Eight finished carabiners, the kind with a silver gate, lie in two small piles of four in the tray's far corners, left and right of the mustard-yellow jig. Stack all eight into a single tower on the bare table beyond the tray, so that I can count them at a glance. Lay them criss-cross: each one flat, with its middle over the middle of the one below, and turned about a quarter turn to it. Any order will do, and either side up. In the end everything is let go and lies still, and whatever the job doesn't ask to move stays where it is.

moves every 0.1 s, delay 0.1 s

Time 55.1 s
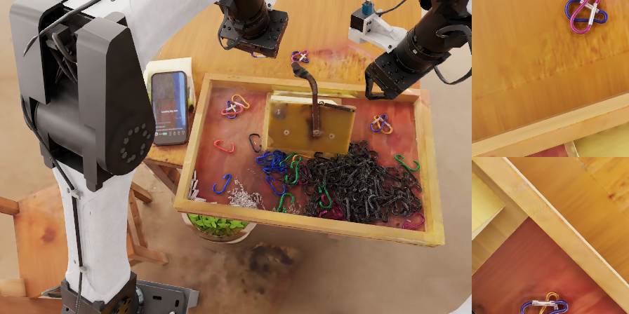C567 R556624333490599513578500562053 L504619356520595524588493452046

R524496467497492494500 L543501542520539489500
R515503480498494497500 L540500539521538488500
R509509491499495498500 L535499536521536488500
R502505499501497499500 L531500526516527490500
R498503500 L530500520513520492500
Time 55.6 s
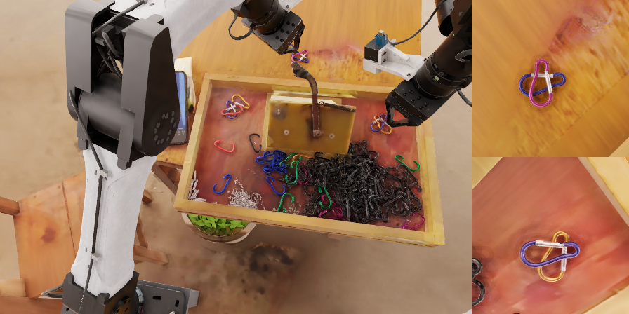C567 R562628322494600505575501567053 L516625366540588526560496420046

R498500500 L523505512508513494500
R499498499 L516511506505508496500
R500497499 L508508507504505496500
R499497498 L503507508504503496500
R499497497 L503503509504503496500
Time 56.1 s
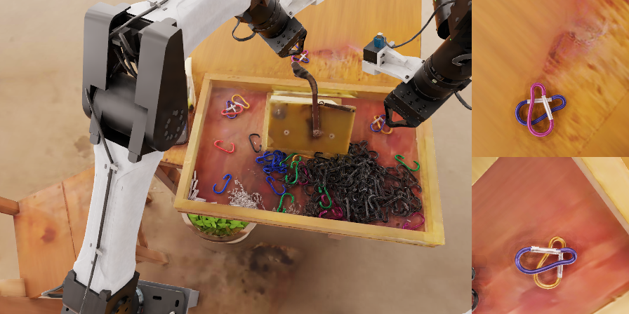C567 R563629323494600507574500567053 L519630368545586525552498415046

R499497497 L506499508504503496500
R499497497 L506496509504503496500
R499497497 L506496508504503496500
R499497497 L506496508503503497500
R499497497 L506496508503503497500
R499497497 L505496508503502497500
